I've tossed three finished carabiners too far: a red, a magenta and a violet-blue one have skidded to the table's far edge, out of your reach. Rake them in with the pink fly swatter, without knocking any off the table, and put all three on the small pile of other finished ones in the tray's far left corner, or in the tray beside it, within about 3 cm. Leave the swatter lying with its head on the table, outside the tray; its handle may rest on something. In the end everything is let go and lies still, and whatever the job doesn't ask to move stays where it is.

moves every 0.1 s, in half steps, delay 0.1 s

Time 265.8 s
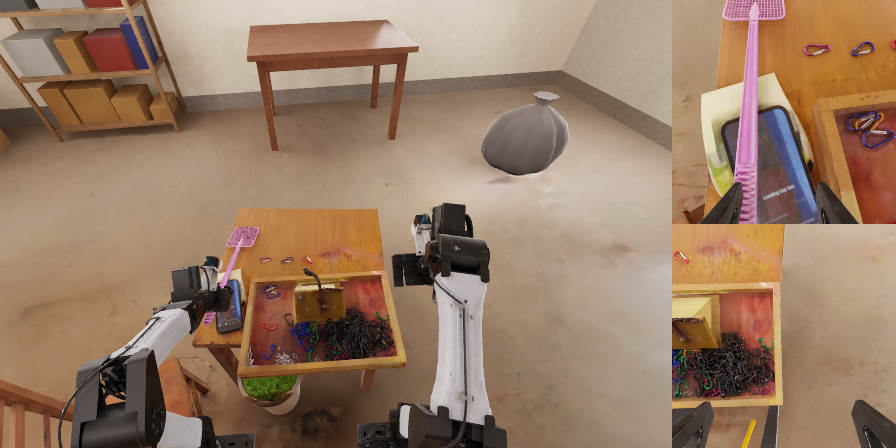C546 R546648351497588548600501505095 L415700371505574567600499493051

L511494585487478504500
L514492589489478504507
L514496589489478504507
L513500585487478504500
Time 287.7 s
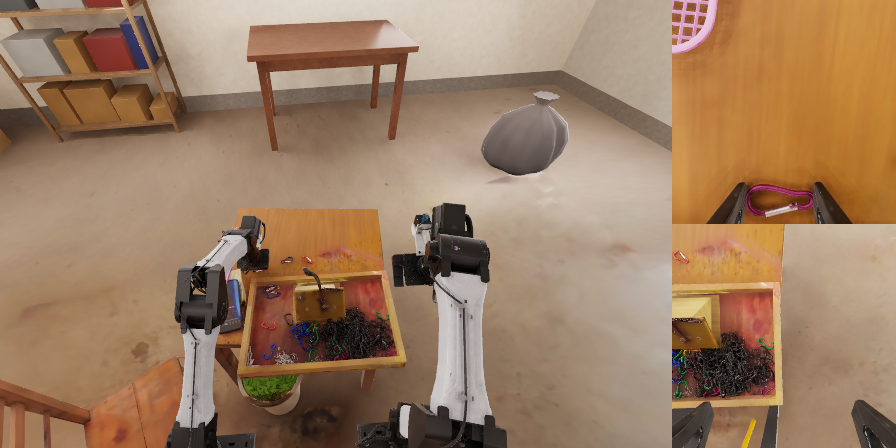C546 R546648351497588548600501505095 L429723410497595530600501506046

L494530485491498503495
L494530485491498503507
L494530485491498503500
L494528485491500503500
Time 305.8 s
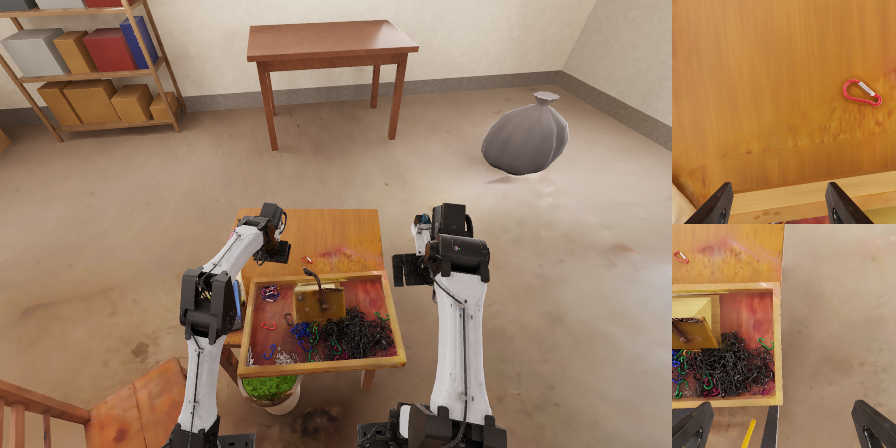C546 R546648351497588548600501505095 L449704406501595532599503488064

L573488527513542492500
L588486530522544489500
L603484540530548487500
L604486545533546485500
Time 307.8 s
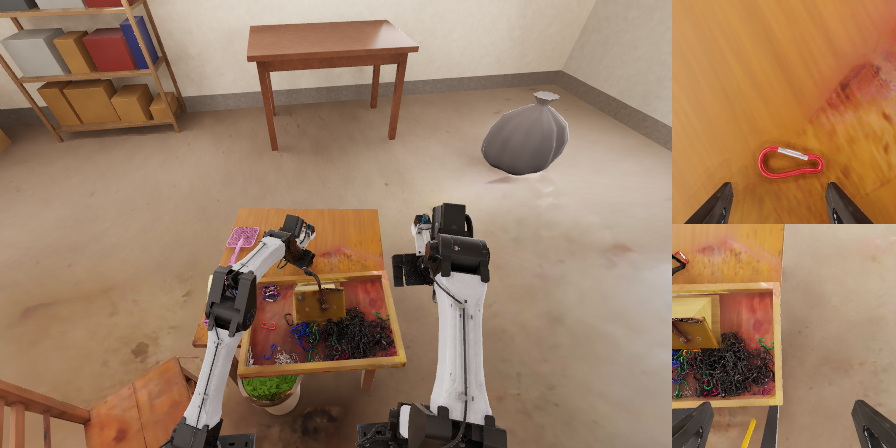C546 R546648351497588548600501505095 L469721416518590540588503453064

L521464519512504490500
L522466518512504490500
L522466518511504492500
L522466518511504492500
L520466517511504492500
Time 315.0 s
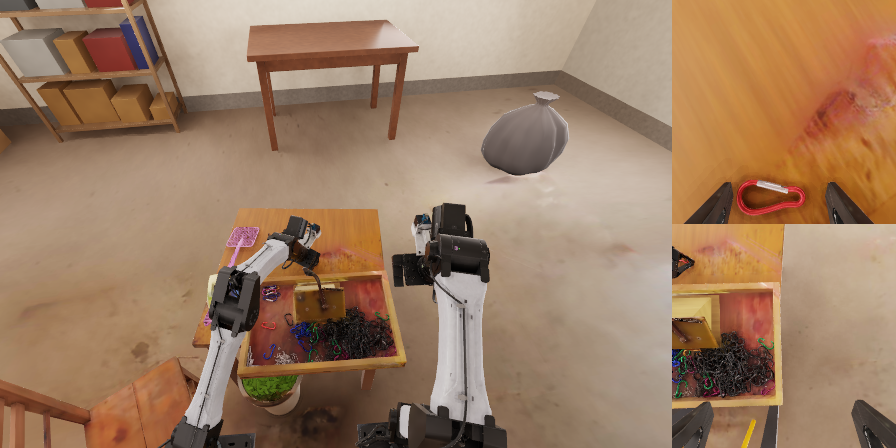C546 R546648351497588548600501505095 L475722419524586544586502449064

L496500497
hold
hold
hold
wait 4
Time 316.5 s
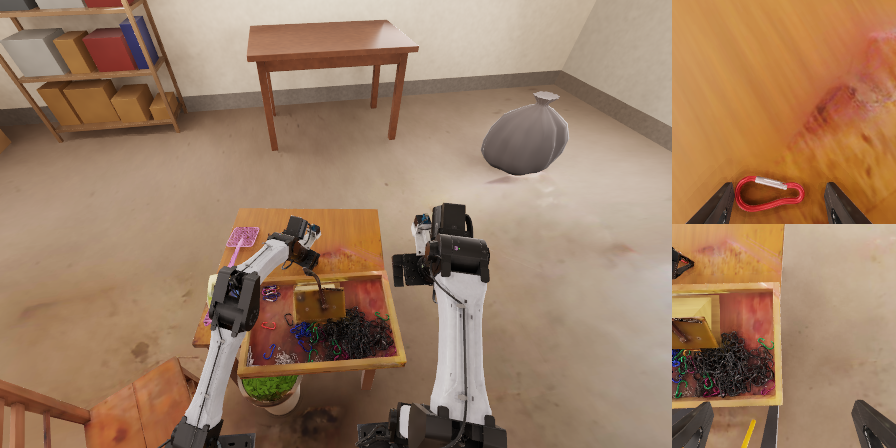C546 R546648351497588548600501505095 L475723418524587543586502449061

L496524489493500503494
L495522491493500503494
L495522491493500503494
L495522491493500503494
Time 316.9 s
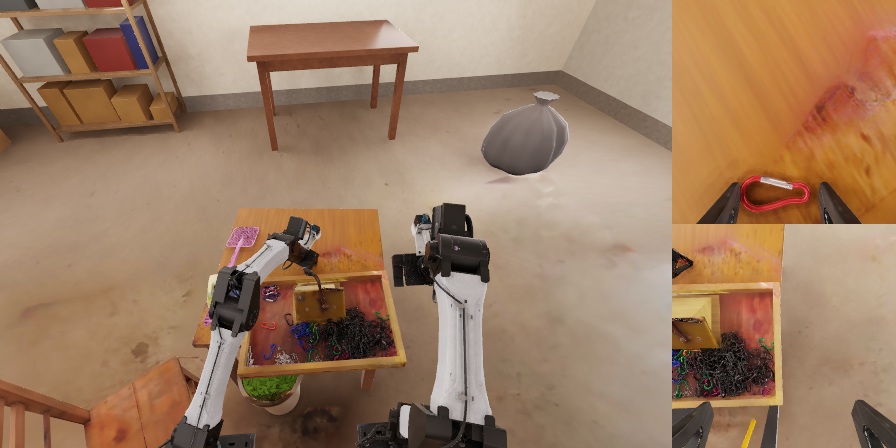C546 R546648351497588548600501505095 L475723418524587543586502448053

L495522491493500503494
L495522491495500503494
L495522491495500503494
L495522491495500503494
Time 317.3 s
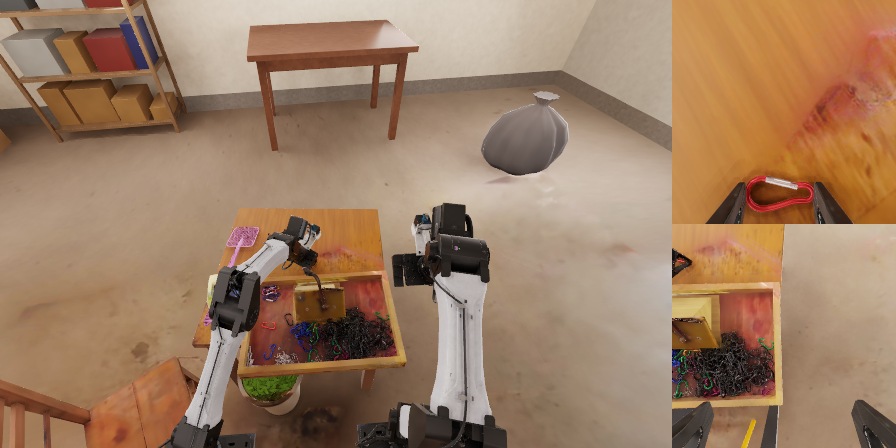C546 R546648351497588548600501505095 L475723418524587543586502449046

L495522491496500501495
L496522489494500501495
L486500486494500501507
L476480482
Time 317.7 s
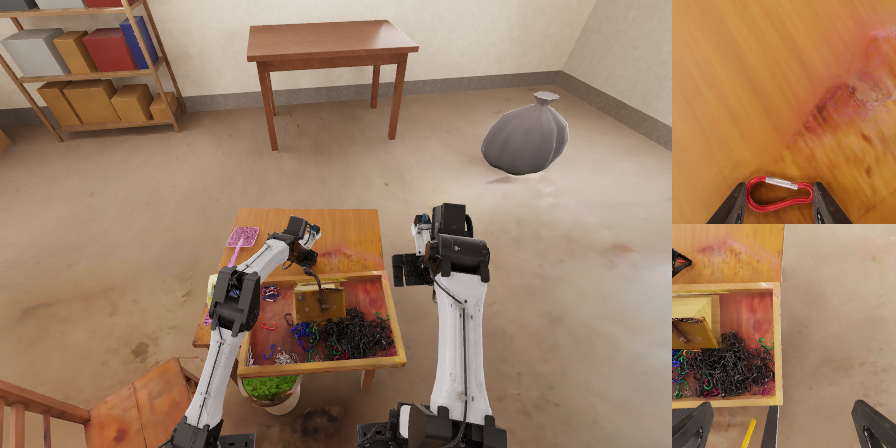C546 R546648351497588548600501505095 L475723418524587543586502449046

L459446475493496503500
L440412468491494505500
L421396463489482506500
L416380469491472505500
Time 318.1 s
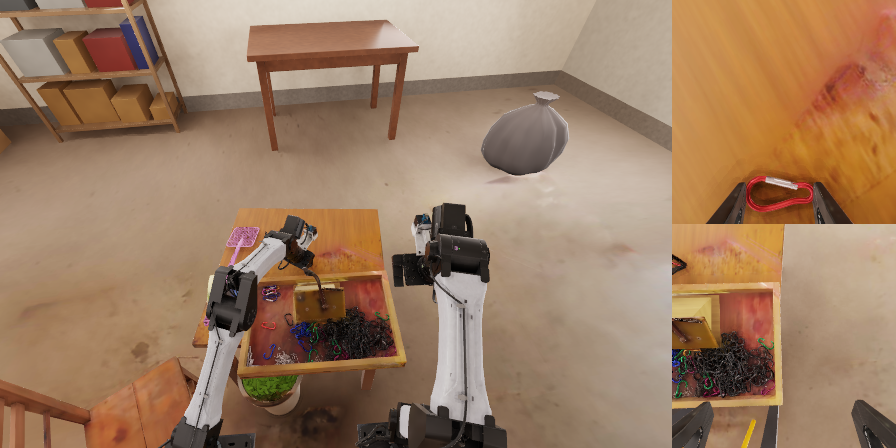C546 R546648351497588548600501505095 L470721415521590537587500451046

L419380473493464505500
L421386476491456505500
L444406483495466503500
L444416467496462501500
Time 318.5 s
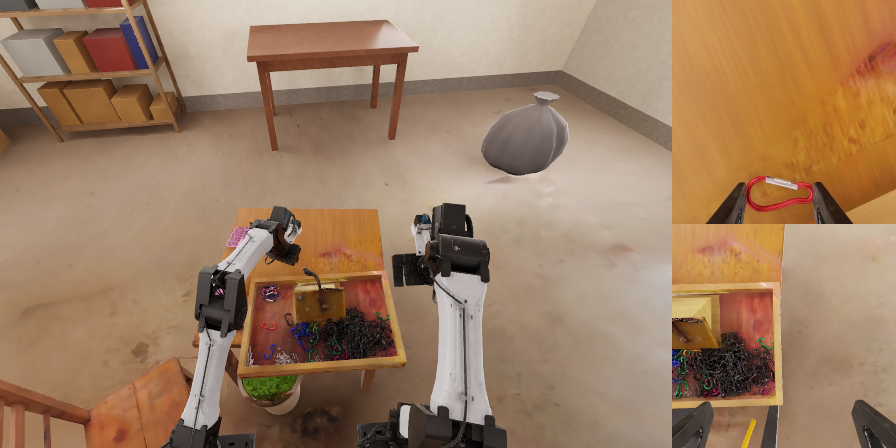C546 R546648351497588548600501505095 L458712411512594532594500465046

L445424449496458501500
L451426448500462500500
L461430441508464499500
L472440435516468499500
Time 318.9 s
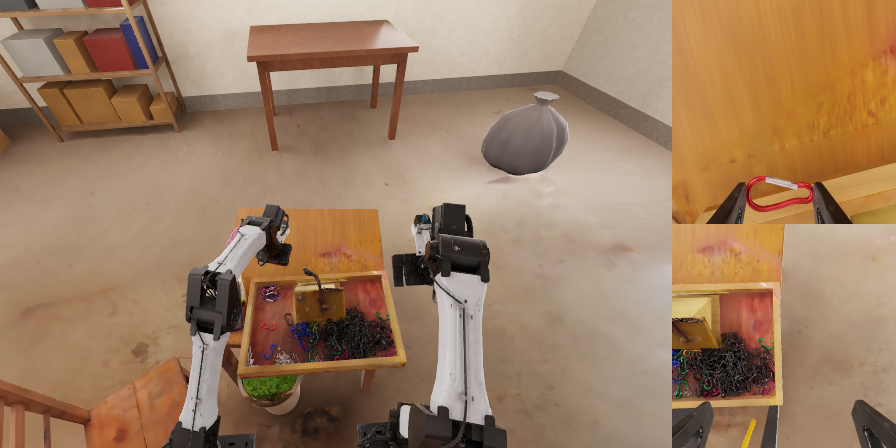C546 R546648351497588548600501505095 L451707403505596527598500481046

L479450426520468499500
L484452445527470498500
L492456462531474499500
L498478488529480498500
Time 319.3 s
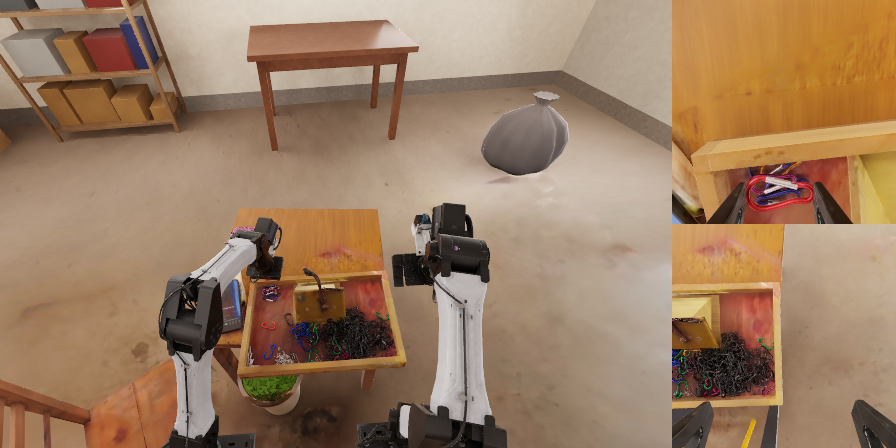C546 R546648351497588548600501505095 L446707388500597526600501495046

L500502500525486498500
L501510516521490497500
L501508518518494499500
L503488523518496499514
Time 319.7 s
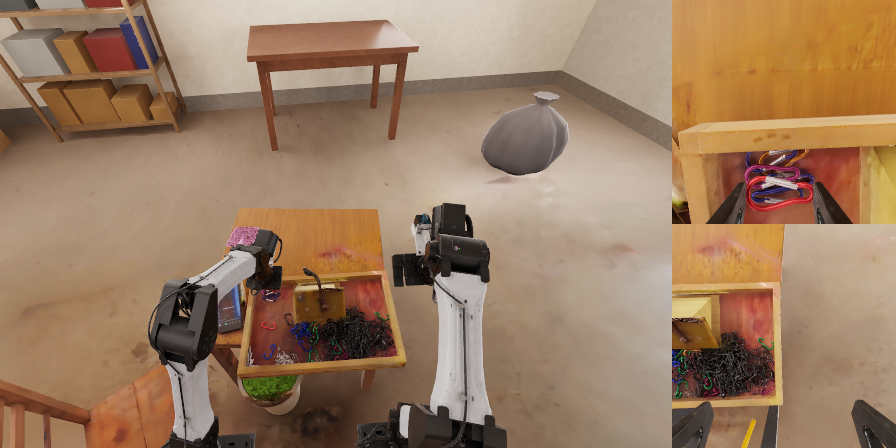C546 R546648351497588548600501505095 L446712384498596530600502501046

L503484521516496499512
L502482514514498500507
L500484510512498500500
L501484506510498500500
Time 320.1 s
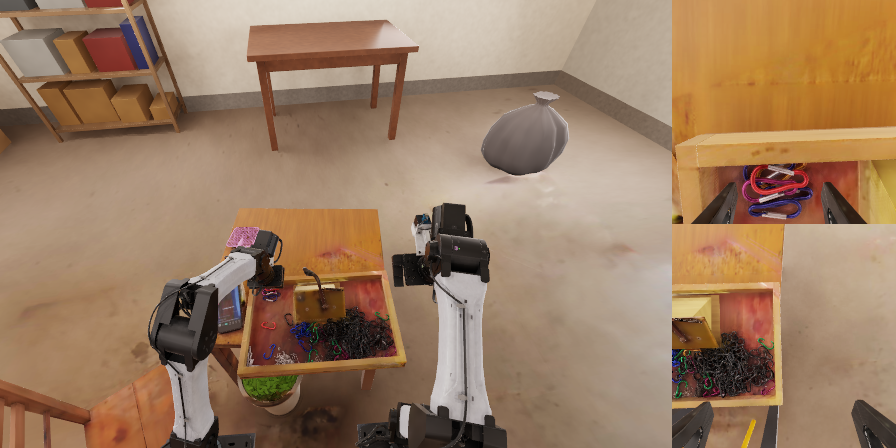C546 R546648351497588548600501505095 L446712386498594533600501502058

L501482506508498499500
L501456506508498499500
L501434506508498499500
L498390502508498499500
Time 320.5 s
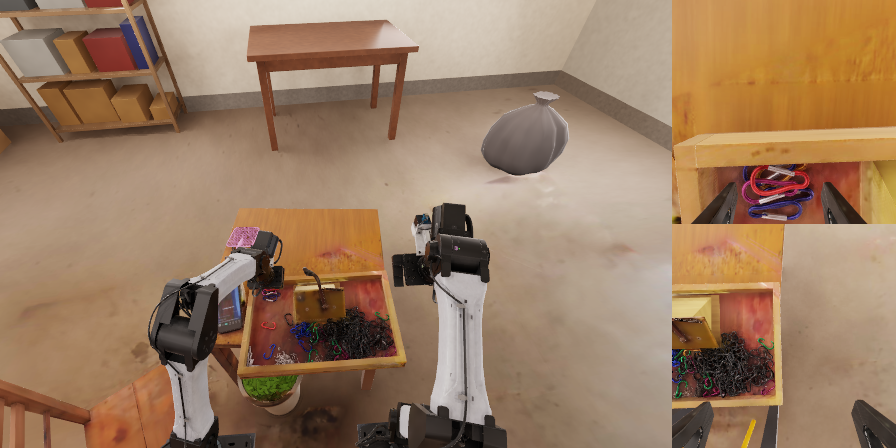C546 R546648351497588548600501505095 L446712386498594533600501502058

L496350497510498500500
L489328482512498500500
L481324465510498500500
L480360458506498501500
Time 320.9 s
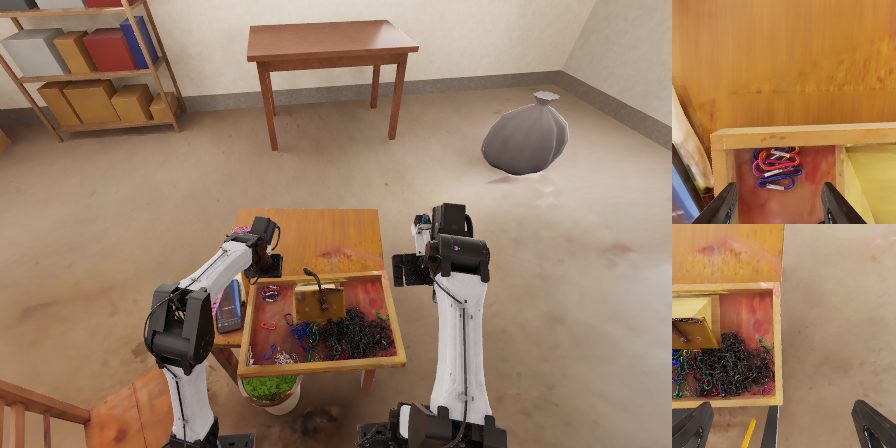C546 R546648351497588548600501505095 L446696387499594535600500502058

L484400461
L485444469
L488464476
L490464486
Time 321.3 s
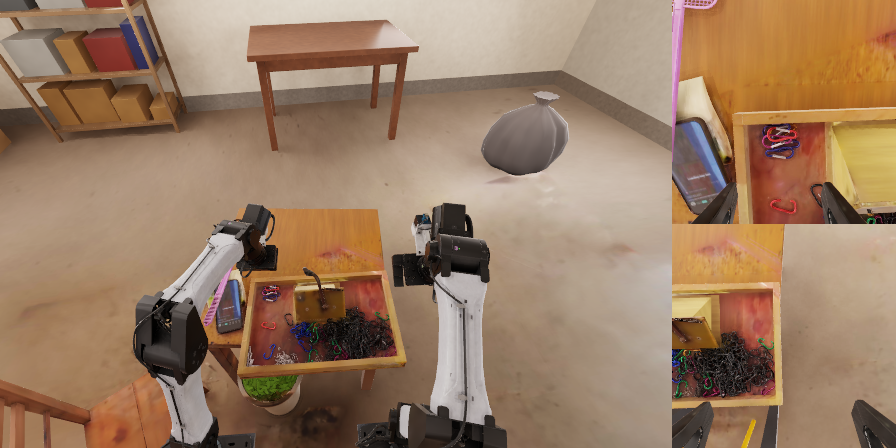C546 R546648351497588548600501505095 L445685383499594534600501502058

L491462495510500500500
L492460499512500500500
L492460499512500500500
L492460499512500500500
L492460499512500500500
L492460499512500500500
L492460499512500500500
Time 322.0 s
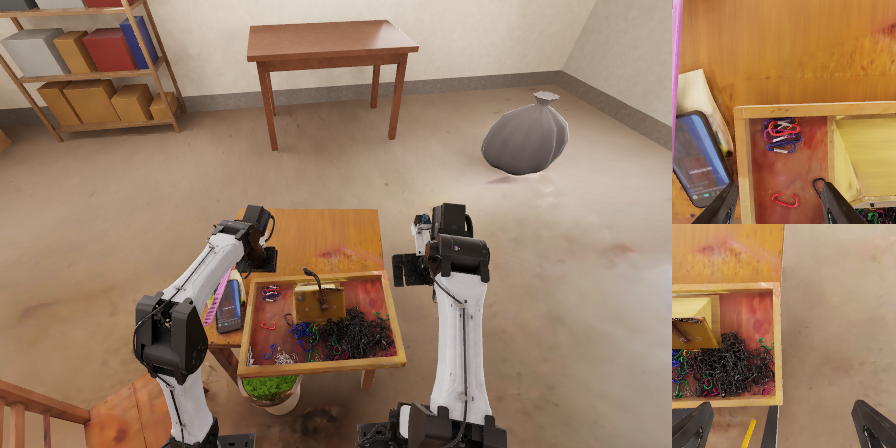C546 R546648351497588548600501505095 L445685382498595532600501503058

L492464499510500500500
L494478501508500501500
L498496502
L499504504
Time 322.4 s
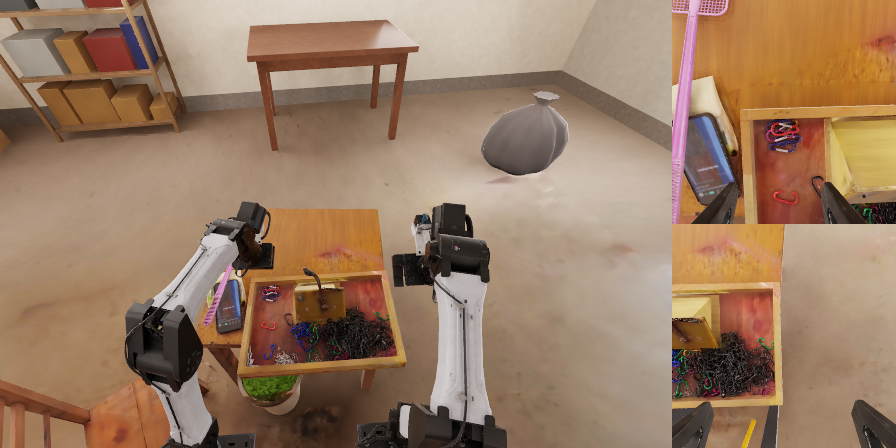C546 R546648351497588548600501505095 L444679381499593537600500503058

L500506502
L502506502
L500506502
L502506502
L502506502
L502506502
L502506502
L502506502
L502506502
L502506502
L502506502
L502506502
L502506502
L502506502
L502504502
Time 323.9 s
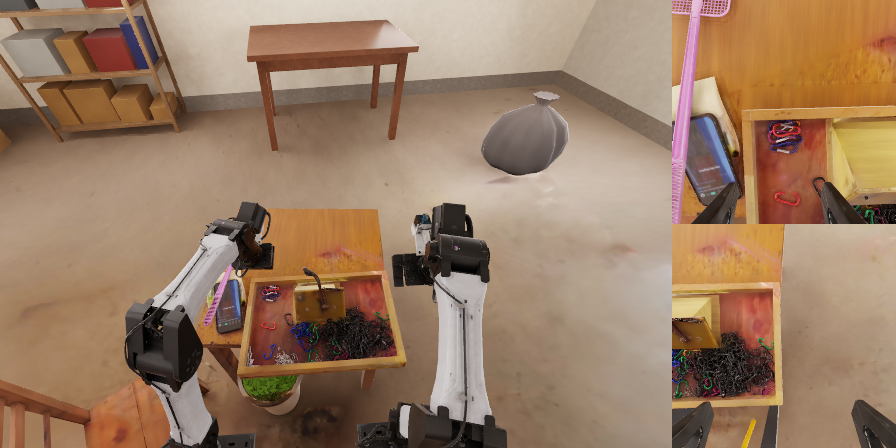C546 R546648351497588548600501505095 L444680381498593537600501503058

hold
hold
hold
hold
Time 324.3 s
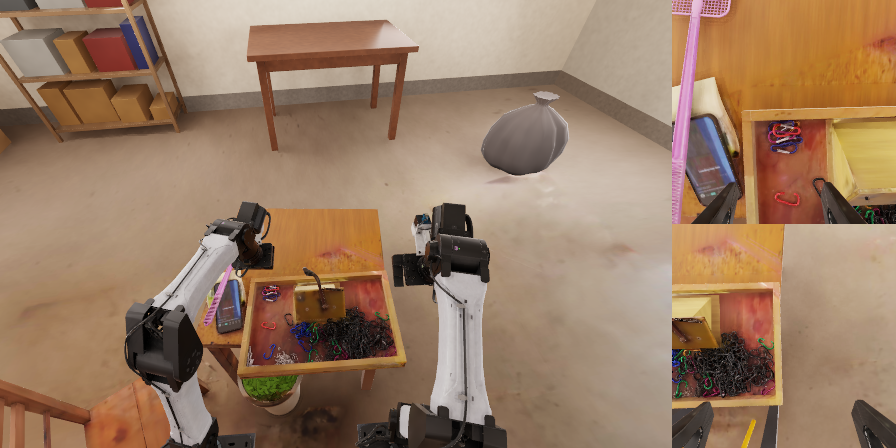C546 R546648351497588548600501505095 L444680382498593537600501503058

hold
hold
hold
hold
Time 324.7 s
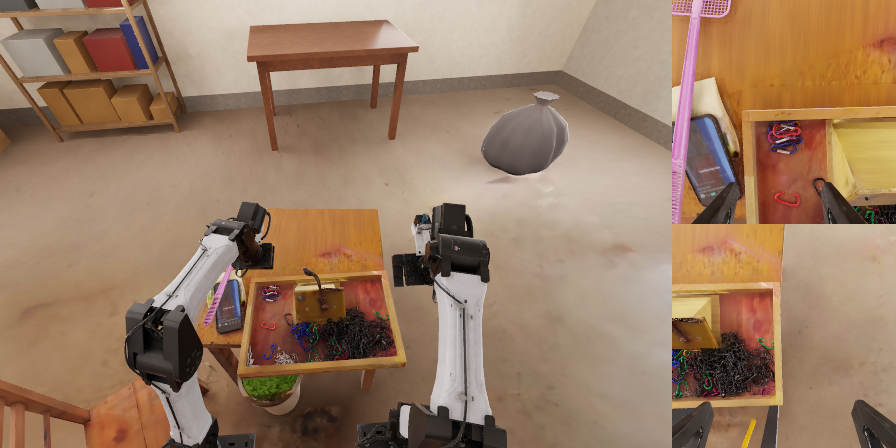C546 R546648351497588548600501505095 L444680382498593538600501503058

done
